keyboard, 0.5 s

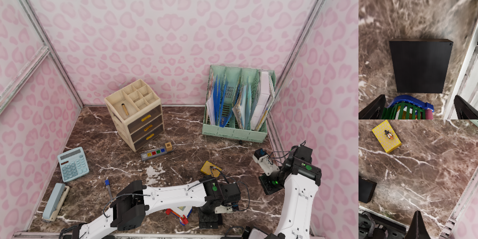R 314 740 296, -14 94 31, 92 0 40, 0. L 95 854 216, 0 100 0, 2 0 -100, 95. Camera 912, -1 77 63, 100 1 0

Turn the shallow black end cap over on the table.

L> f13
